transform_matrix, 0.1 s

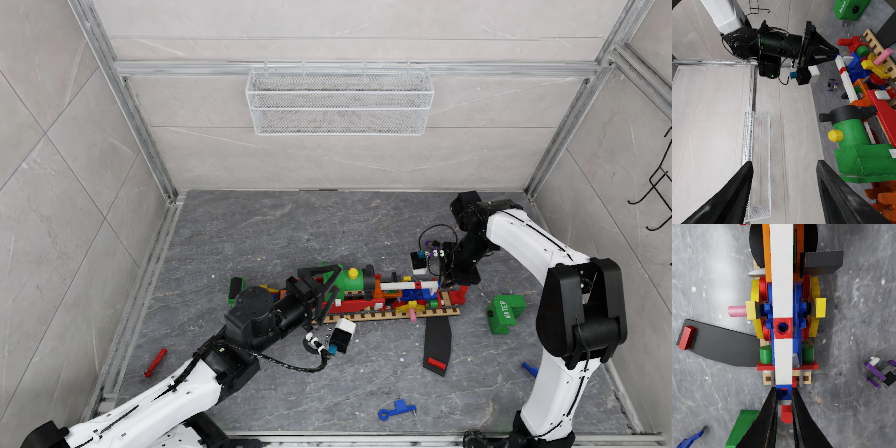R 352 -201 105, -2 22 -97, 100 5 -1, 14. L 258 63 262, 67 -74 -10, -9 6 -99, 61. Camera -120 65 888, 64 -1 -77, 0 -100 1
right matrix: -0.046 0.999 -0.023 0.352 0.974 0.050 0.223 -0.201 0.224 -0.012 -0.975 0.105; gripper: 0.014
left matrix: -0.741 -0.086 0.666 0.258 -0.671 0.056 -0.739 0.063 0.026 -0.995 -0.100 0.262; gripper: 0.061

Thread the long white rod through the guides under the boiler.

right matrix: -0.057 0.998 -0.008 0.354 0.973 0.058 0.222 -0.185 0.222 0.005 -0.975 0.108; gripper: 0.000
left matrix: -0.741 -0.087 0.666 0.258 -0.671 0.057 -0.739 0.063 0.026 -0.995 -0.101 0.262
